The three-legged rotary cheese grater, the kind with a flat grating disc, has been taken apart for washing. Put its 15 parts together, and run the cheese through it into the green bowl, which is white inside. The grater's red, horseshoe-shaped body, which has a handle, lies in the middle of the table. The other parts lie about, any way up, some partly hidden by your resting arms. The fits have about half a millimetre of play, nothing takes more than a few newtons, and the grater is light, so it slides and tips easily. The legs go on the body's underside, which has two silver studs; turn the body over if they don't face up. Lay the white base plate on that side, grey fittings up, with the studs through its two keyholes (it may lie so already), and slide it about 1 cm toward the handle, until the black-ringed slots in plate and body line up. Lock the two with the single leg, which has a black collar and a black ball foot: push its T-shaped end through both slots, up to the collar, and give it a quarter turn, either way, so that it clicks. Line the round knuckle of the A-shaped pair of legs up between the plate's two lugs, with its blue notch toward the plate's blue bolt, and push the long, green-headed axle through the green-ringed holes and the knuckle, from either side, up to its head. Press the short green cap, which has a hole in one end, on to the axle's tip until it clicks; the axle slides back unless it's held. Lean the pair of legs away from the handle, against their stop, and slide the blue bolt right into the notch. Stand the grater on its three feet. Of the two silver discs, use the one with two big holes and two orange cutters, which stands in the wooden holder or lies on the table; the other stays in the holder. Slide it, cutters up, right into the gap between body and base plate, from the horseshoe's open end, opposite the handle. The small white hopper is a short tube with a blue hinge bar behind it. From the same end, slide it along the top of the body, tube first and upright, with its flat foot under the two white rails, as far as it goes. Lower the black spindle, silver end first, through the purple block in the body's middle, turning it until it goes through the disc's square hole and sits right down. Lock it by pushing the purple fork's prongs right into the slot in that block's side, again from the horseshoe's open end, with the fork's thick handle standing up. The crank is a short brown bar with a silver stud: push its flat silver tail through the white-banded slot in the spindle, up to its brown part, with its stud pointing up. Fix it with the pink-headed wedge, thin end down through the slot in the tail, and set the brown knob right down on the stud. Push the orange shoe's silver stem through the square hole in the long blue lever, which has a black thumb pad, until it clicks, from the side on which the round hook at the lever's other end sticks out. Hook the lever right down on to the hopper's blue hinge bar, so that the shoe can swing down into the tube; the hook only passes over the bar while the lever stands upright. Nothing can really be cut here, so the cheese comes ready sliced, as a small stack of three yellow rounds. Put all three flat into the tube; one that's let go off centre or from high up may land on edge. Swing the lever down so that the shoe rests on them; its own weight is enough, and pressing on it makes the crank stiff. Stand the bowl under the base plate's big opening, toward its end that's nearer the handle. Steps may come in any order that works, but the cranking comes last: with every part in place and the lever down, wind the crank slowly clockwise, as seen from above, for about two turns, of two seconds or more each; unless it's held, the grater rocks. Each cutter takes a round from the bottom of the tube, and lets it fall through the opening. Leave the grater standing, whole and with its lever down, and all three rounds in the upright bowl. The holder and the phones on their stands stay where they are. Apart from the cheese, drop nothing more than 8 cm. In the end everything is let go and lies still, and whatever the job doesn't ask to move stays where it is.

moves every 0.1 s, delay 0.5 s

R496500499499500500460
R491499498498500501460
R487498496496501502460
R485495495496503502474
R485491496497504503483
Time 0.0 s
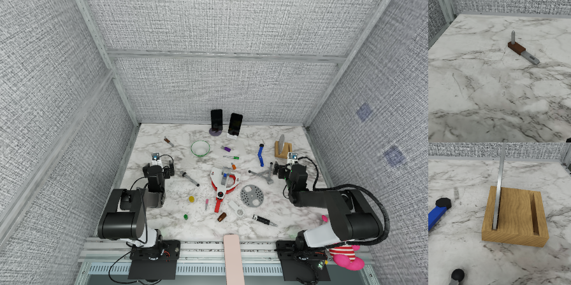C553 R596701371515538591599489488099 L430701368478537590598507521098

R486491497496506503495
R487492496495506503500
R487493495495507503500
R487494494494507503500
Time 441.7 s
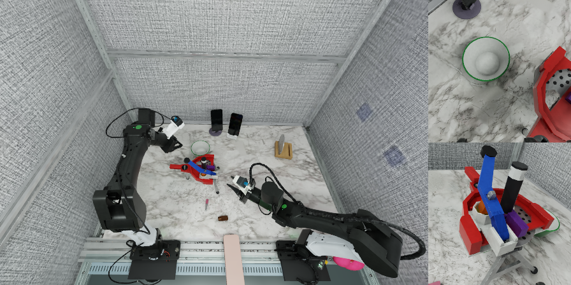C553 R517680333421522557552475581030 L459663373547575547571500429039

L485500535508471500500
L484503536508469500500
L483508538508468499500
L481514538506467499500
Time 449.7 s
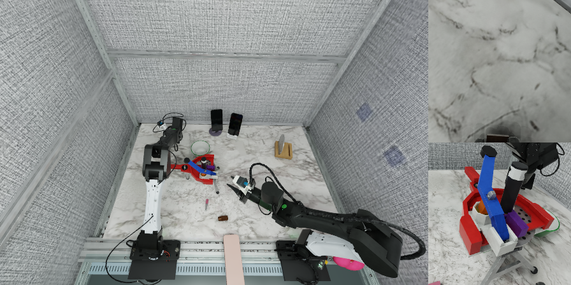C553 R517680333421522557552475581030 L425719423447570547566500575015

L500502499
L500502498
L500502498
L500502498
L500501498
L500501498
L500501498
L500501498
L500502498
L500501498
L500501498
L500501498
R505499501505498499524 L499496498
R510498501510496498524 L498490497
R513497501517492496513 L503477497
R514495502521490495500 L507463497499503499490
R508493502522488496500 L518454497499508499490
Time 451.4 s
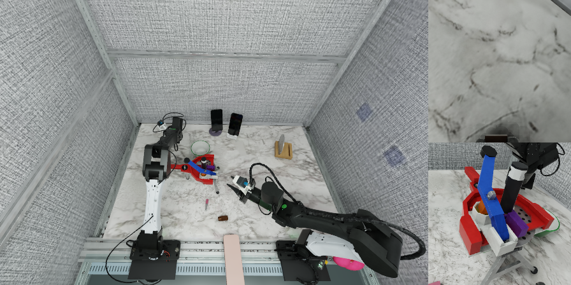C553 R517680333421522557552475581030 L425719423447570547566499575015

R503493502522487496500 L527445500501513498490
R500497501520487496500 L535437503503516497490
R500499502519488496500 L542433504505519497490
R500499503520488496500 L543436503505521497490
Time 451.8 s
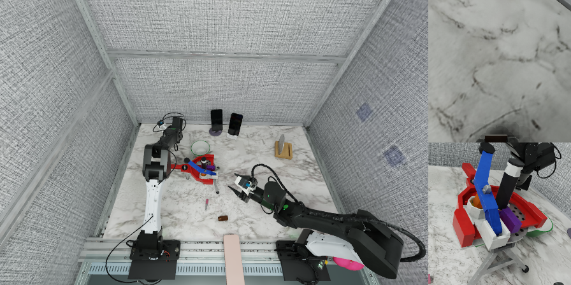C553 R521680335420519557549464580054 L425719421447572544566503575015

R500499504519489496500 L538443501505519497490
R499499505519488496500 L537449497503520497490
R498497507520488497500 L538453494503521497490
R497495507519489498500 L536456494503520498490
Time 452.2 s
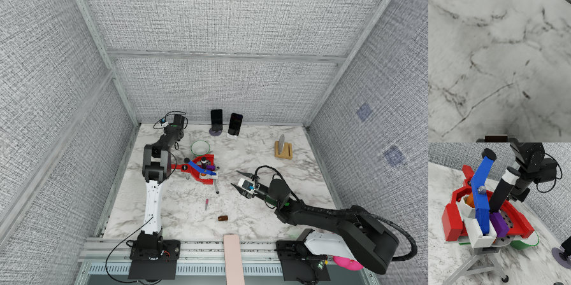C553 R522679338416511552540448576054 L433712420454576546574505567015

R495494510521489498500 L539453493504521498490
R495494511522488497500 L541450493505522497490
R496496511519489497500 L536453492505520497490
R496498511519489497500 L537453490506521497490
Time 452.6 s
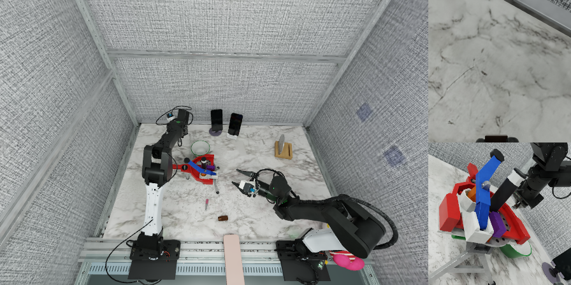C553 R523682340412508546531436570054 L444703419465578552585504552015

R495501511520489496500 L538453488506522497490
R495504511517490496500 L534456489506520498490
R495506513517490495500 L537454488507521497490
R495507515518490495500 L538454485508522497490
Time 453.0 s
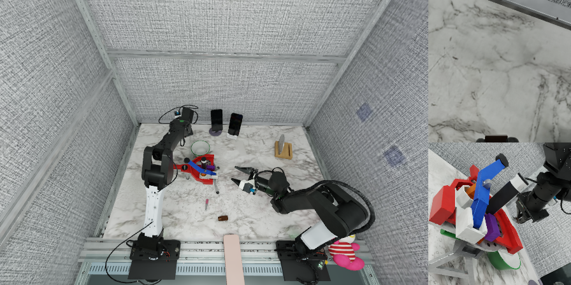C553 R522682345408502539524423560054 L455697416477580555594503535015

R496508514516491496500 L533458486508520497490
R495512516516491495500 L536456484509521497490
R494514517516490495500 L538455484509523496490
R495513516514492495500 L533458486509520496490
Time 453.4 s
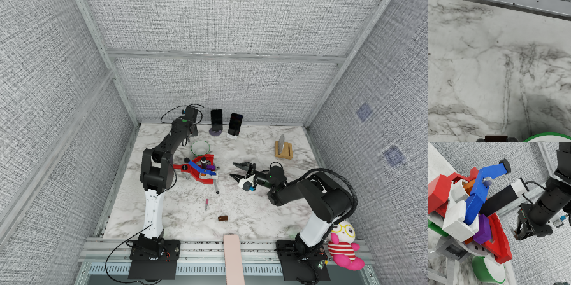C553 R520682349405498530516413547054 L465691412488581557599502517015

R494516519514491494500 L535456484510522496490
R492518520515491494500 L535457480510523496490
R492519520512492494500 L531459482510520496490
R492524520509493494500 L533458480511521495490
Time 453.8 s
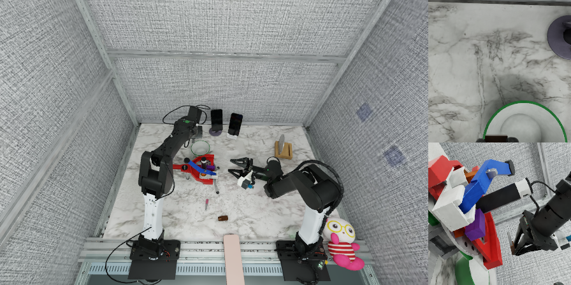C553 R517683356402496521511406531054 L474687406500582557600501498015

R492525520507493493500 L535458478512523495490
R494523518505494494500 L530461481512520495490
R494525518504494494500 L533459480513522494490
R493526518503494494500 L534458478514523493490
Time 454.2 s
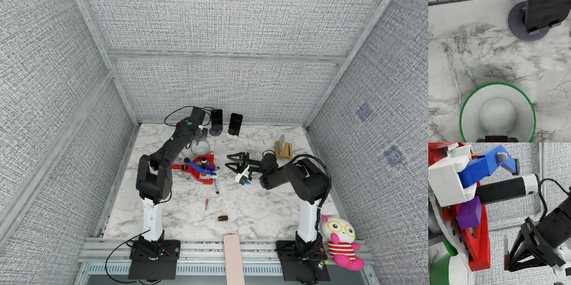C553 R513683363401494512507401512054 L483683399512582556598500479015

R494525515501496495500 L529461483514520493490
R498522509498497495500 L529462482514520493490
R501520502495498496500 L529463483515519492490
R502517501495499497500 L523466488514515493490
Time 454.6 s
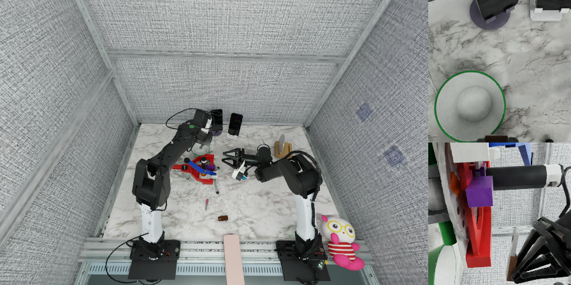C553 R510686368400495505505400499054 L491680391523581553592499462015

R502516501494499497500 L523466487514515492490
R502516502494500497500 L521466490514514492490
R503516502494500497500 L518467492513512492490
R503513502495500498500 L516467492513509493490
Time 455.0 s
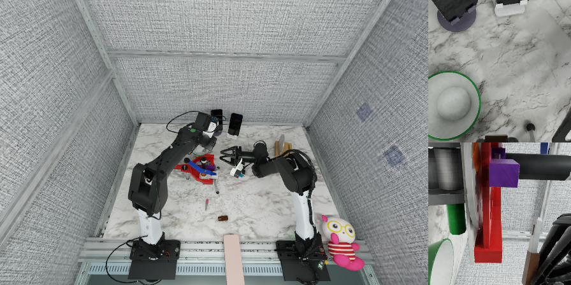C553 R508688372400497502503400493054 L497678384533580550585499447015

R502509502496500499500 L513467493513507493490
R502504501 L511468492512506493490
L510467494512505493490
L510468496512504492490
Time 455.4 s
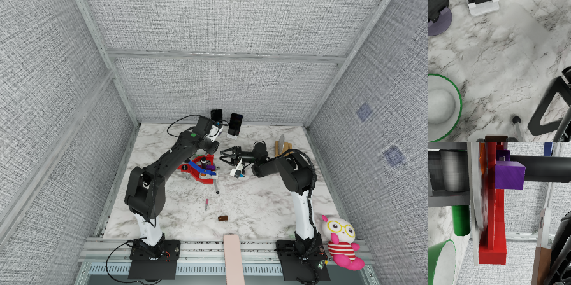C553 R507690372400498501501400495054 L501678378539579548578499438015

L510469495511504492490
L510470495511504493490
L510469498511504493490
L510469500511503493490
